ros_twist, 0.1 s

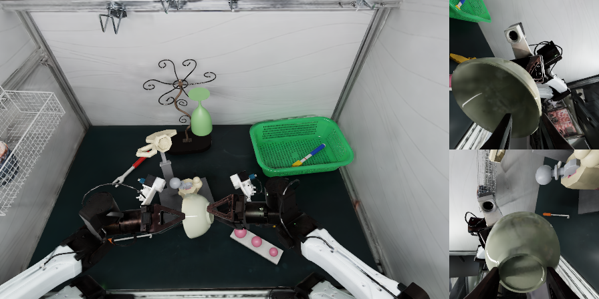R 183 -40 242, 13 97 -20, 16 -22 -96, 53. L 158 46 264, 11 -99 -3, -36 -7 93, 34. Camera -140 -65 878, 65 0 -76, -1 -100 0

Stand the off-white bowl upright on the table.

right_twist: {linear: {x: 0.000, y: 0.000, z: 0.000}, angular: {x: 0.00, y: 0.00, z: 0.00}}
right_gripper: {position: 0.012}
left_twist: {linear: {x: 0.006, y: -0.029, z: -0.007}, angular: {x: 0.03, y: 0.01, z: 0.01}}
left_gripper: {position: 0.034}
